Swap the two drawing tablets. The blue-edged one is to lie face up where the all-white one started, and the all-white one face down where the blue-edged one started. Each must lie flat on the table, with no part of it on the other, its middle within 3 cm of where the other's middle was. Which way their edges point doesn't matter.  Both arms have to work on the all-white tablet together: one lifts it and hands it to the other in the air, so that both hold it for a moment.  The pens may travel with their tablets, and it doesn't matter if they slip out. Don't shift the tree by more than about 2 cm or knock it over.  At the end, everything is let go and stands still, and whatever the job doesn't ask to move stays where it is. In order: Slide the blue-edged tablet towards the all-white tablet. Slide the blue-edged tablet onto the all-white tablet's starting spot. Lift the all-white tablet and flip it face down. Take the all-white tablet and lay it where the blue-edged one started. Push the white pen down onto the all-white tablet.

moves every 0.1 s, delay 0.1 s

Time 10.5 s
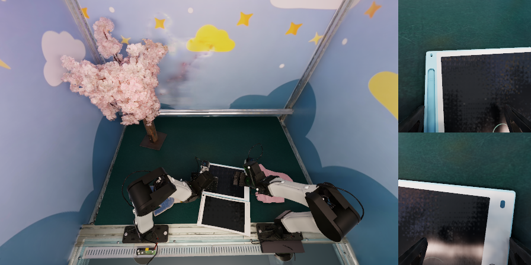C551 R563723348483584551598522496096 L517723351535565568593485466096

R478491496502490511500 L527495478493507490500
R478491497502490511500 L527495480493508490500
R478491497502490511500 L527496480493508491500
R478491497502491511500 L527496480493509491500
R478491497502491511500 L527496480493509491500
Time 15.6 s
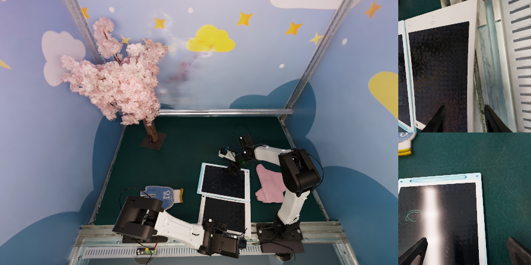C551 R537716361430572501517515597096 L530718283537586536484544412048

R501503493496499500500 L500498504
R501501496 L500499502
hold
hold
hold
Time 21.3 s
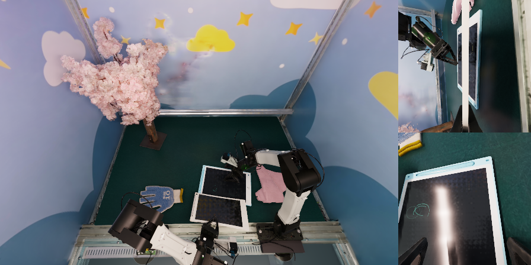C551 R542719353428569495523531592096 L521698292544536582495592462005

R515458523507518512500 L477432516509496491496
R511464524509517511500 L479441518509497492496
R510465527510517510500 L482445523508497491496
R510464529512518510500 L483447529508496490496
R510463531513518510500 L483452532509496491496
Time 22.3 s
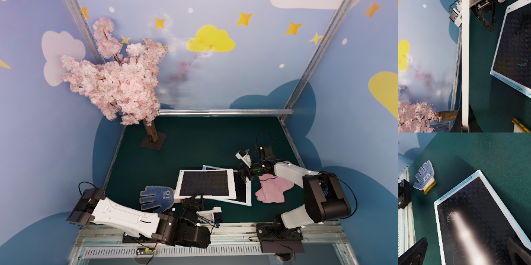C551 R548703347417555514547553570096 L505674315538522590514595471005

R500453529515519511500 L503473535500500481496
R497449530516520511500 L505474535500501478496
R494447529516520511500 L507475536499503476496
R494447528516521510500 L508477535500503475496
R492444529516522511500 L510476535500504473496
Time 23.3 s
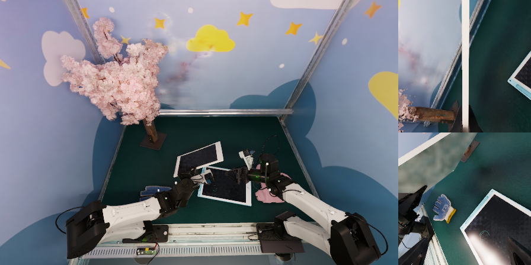C551 R539687341417542536555567549092 L499680346531523592543583465005

R497441530518522513500 L513468520506505475496
R499443530519520513500 L513466516507505477496
R501444530519518512500 L512465513507504479496
R502444529520517512500 L512464512508504481496
R501443528520515512500 L511463511508503482496
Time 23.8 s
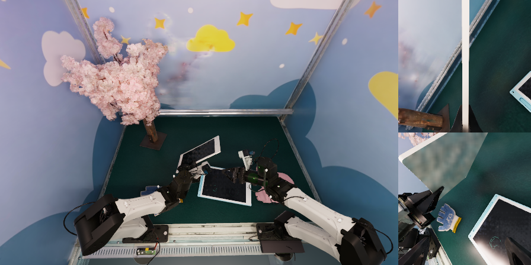C551 R536683340421540546559570540091 L499683354533523592555574462005

R501442527521514512500 L511462511509503483496
R501441527521514512500 L510460511509503483496
R500439526522514513500 L510459511510502483496
R501439526522513513500 L511458510510502484496
R502440527504519526500 L512457507502499464496
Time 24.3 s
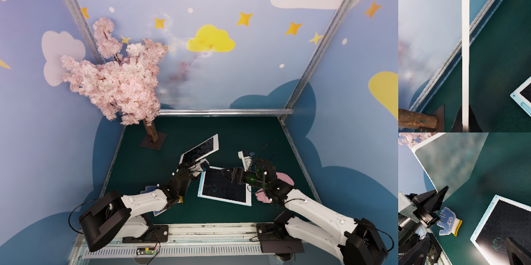C551 R534682340422540549560571537091 L499685357533523591559571461005

R504442528485525539500 L512456506494496443496
R503442527470529550500 L511455505487492426496
R503443526463531555500 L510455505484491417496
R502443526477525544500 L510456505482490413496
R502443526494519532500 L510456504481490411496
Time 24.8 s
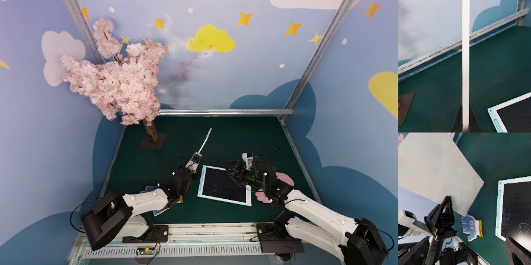C551 R535682340423539551534592481091 L499684358534523591592510463005

R502443526507514522500 L510457504480489410496
R502443526514512517500 L510457504479489409496
R502443526518510514500 L510458504479489409496
R503443526520510513500 L510458504479489410496
R502444524520508512500 L509458504479490410496
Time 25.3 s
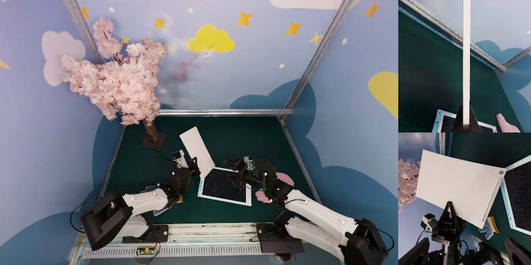C551 R535680342424538553524592469091 L499684358534522591562422496005

R500449519519506511500 L509458504480490411496
R500459515516504509500 L509459504488493432496
R499471510512502507500 L509458503497496454496
R499479506509501505500 L509459503503499471496
R498484503507500504500 L509459503507501481496
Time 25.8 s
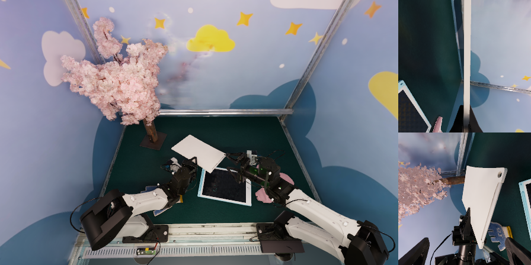C551 R535670346425525562516597479091 L499684358534522591501403523005

R498489501505499502500 L509459503509501485496
R498493500504499501500 L509459503510502488496
R498497499 L508461503510502489496
L505469502508502492496
L503480500505501495496
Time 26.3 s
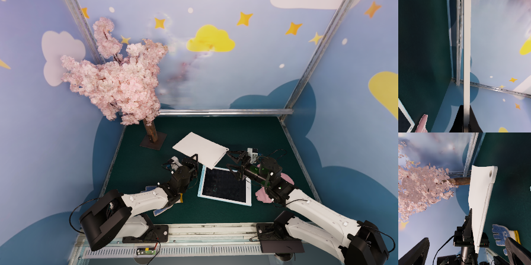C551 R535667347425520563513598485091 L501676359536513592490402518005

R500502499 L502491499503501499496
R500502499
R500502499 L500503500
R500502499 L499504500
R500502499 L499504500
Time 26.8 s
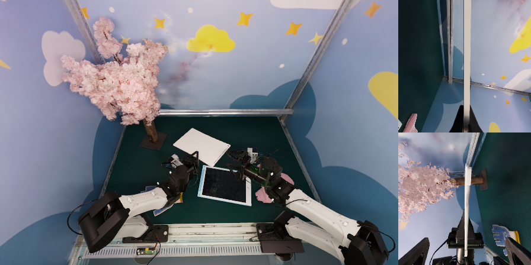C551 R535667347425520563514598485091 L501673360537509592487402515005

R500502500 L500504500
R500502499 L500504500
R500503500 L500504500
R500502499 L500504500
R500502500 L500504500
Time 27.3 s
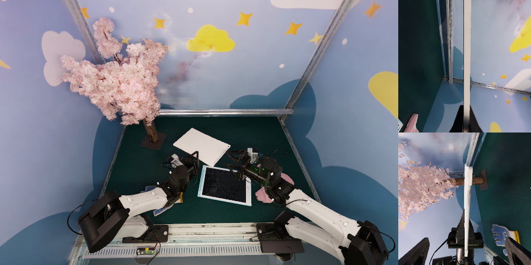C551 R535667347425520563514598485091 L501673360537509592488402514005

L500504500
L499504500
L500503500
L500503500
L500503500
L500503500
L500502500
hold
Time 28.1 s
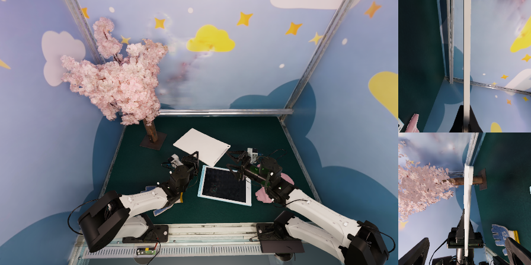C551 R535667347425521563514598484091 L501673360537510592489402515005

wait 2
R492502508500499500500
R485503514500498501500
R485499514
R485495512502498502495
R486489508504498504495
R484486509505498504500
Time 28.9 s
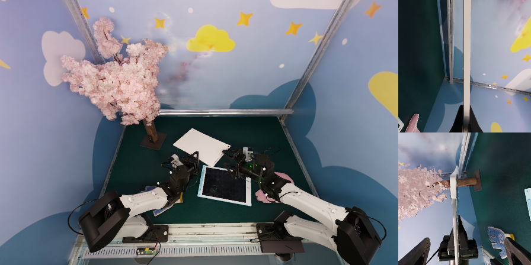C551 R531671352425525562516597481087 L501673360537510592489402515005

R485490507504498504500
R488492506503499503500
R490491505503499503500
R490491505503499503500
R490492506503500503500
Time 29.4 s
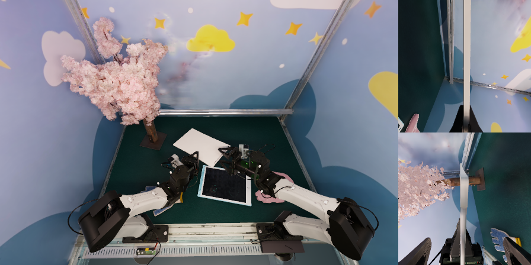C551 R527671355424523561516597483086 L501673360537510592489402515005

R490493505502500503500
R493493504502500502460
R496492503502501503460
R497492502502501503460
R498494501502501502460
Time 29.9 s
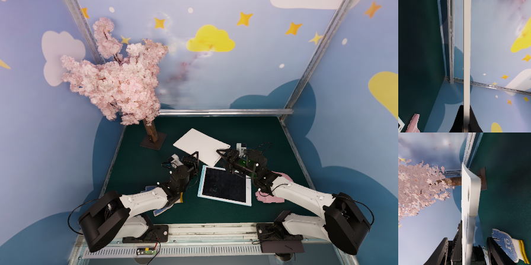C551 R525671356423523560516597483043 L501673360537510592489402515005

R498495501501501502462
R498495501501500502483
R498496501
R498498500
R499498500
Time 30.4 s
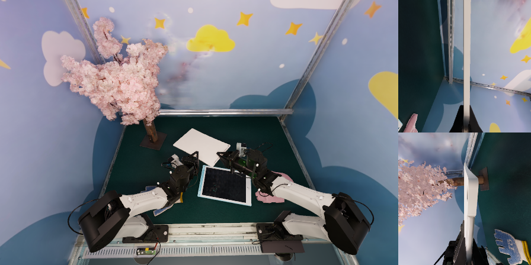C551 R525670356423521561514598483005 L501673360537510593487402515005

R499498500
R499498500
R499498500
R499498500
R499498500
R499498500
hold
L500502499
L500502499
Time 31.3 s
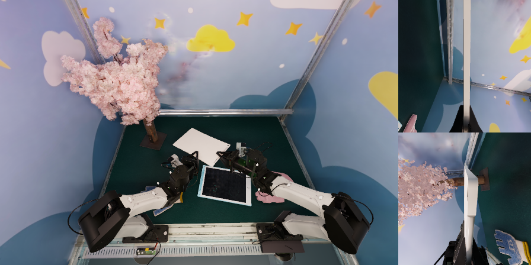C551 R524670356423520561513598484005 L501673360536509593487402514005

L499502499
L499502499
L499502499
L500503499
L500503500
L500503500
L500503500
L500503500
L500503500
L500503500
L500503500
L500503500
L500503500
L500503500
L500503500
L500503500
L500503499499500500526
L500503500499500500526
L500501500499500499519
R502497501 L501493501500499494500
R502496501 L501490501501499493500
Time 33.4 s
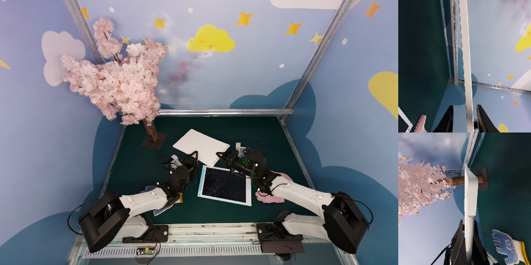C551 R524671356423522560516598485005 L500676359536513592495401516029

R501497501 L501490501501499493500
R501496501 L499490495501499494527
R501496501 L496489488502500495527
R510499506 L490488475502500496518
R519501510501498501497 L483491465501499497500
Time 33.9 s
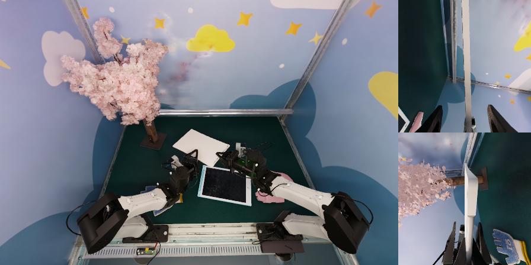C551 R524671356423522560515598484005 L501674357538511592490402516057

R530504516501496500496 L482496468
R535508517501493500496 L483501476499496501500
R531511512501490499496 L485507484498495503500
R528515509501488498497 L489510491497495504500
R527516507501486498497 L491509496498496503500
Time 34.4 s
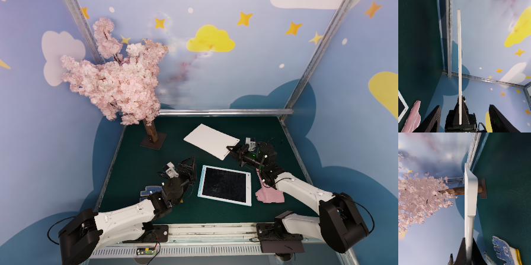C551 R540672366424521561514598483005 L497670345540508591487402514060

R526514508502486498497 L492507500498496502500
R527512509502486499496 L494505500499497502500
R526509510503485499496 L495504500
R525508509504486499497 L495503500
R526513508502486499497 L496502500
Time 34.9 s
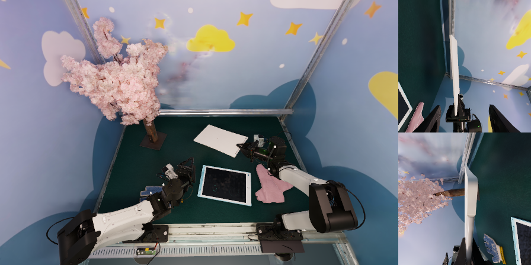C551 R555677375420522556516597484005 L496671346537509592488402515060

R526518507501486499497 L497501500
R525520506499486500497 L499501500
R526523506499487500497
R525525504499486500497
R524525503498487501497
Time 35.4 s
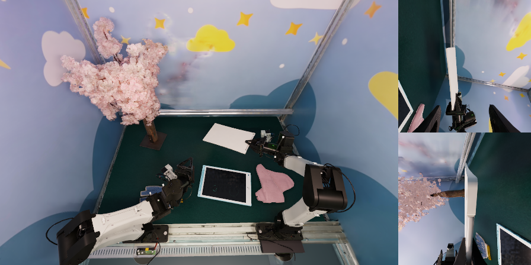C551 R567682382417523550520597488005 L495672345536510593489402515060

R523529502497487502497
R523531500497487503497
R521532498496488503497
R515535493496489504497
R507533487495491506497
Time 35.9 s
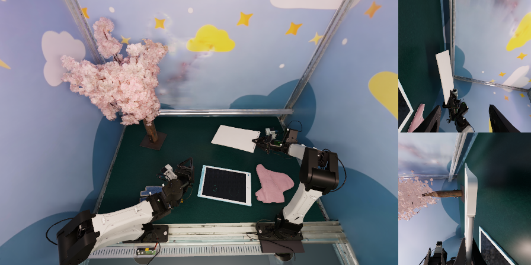C551 R582694391414527544527596492005 L495672345536510593489402515060

R500530484495491508497
R498524485495493508497
R498516488496494508497
R497511488497495509497
R496509488496496509497
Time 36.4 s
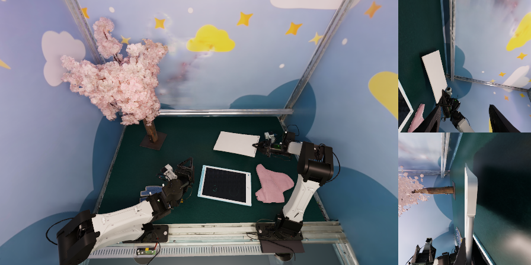C551 R584705391413530539529595493005 L495672345536510593489402515060

R495509487495496510497
R495509487495497510497
R495508487495497510497
R495508488495497510497
R494507487495497510497
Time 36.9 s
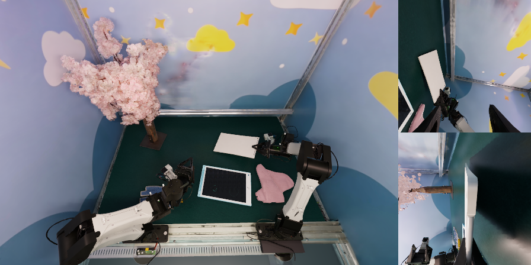C551 R584708391413530539529595493005 L495672345536510593489402515060

R494505487495497510497
R494503487495497510497
R494503487495497509497
R494503487495498509497
R494502487494498509497
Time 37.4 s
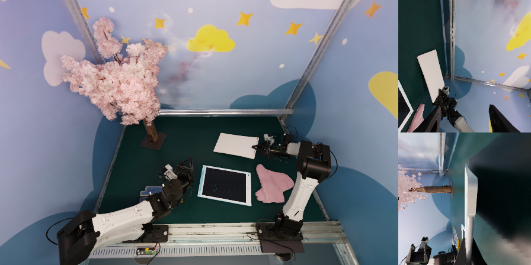C551 R584709391412529539528596494005 L495672345536510593489402515060

R494502487494498509497
R495501489495498508497
R496500491496499506497
R498499495498499503497
R499498498
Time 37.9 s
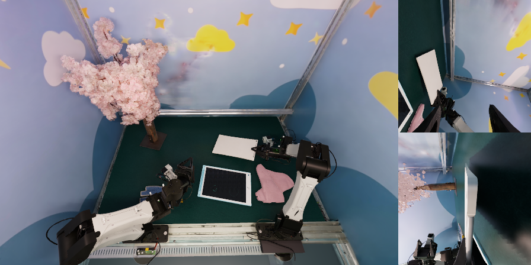C551 R582710388410524536522597490005 L495672345536510593489402515060

R500498500
R501498502
R501498502
R501498502
R501498503
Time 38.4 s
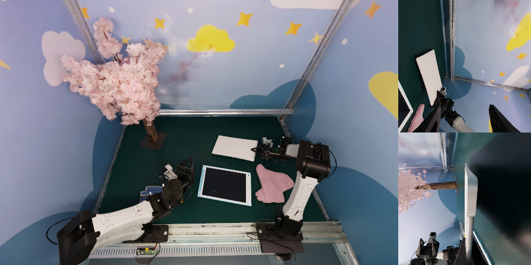C551 R582710387409523535520597489005 L495672345536510593489402515060

R501498503
R501498502
R501499502
hold
hold
